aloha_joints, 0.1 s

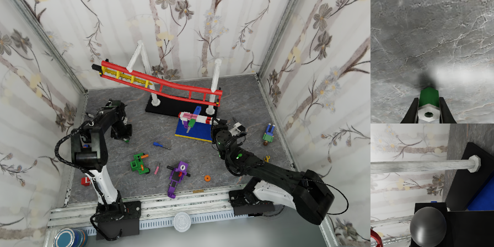R joints 40 59 25 19 35 98, 311 -168 197, 97 7 -24, -24 -4 -97, 19. L joints -4 115 79 -55 1 -5, 359 287 30, -2 0 -100, 0 -100 0, 25. Camera -129 -4 961, 50 -3 -86, -10 -99 -2
[-0.065, 2.001, 1.384, -0.966, 0.019, -0.080, 0.25, 0.700, 1.027, 0.434, 0.329, 0.608, 1.718, 0.20]

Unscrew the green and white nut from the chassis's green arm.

[-0.063, 2.015, 1.355, -0.921, 0.028, -0.078, 0.12, 0.700, 1.027, 0.434, 0.329, 0.608, 1.718, 0.04]
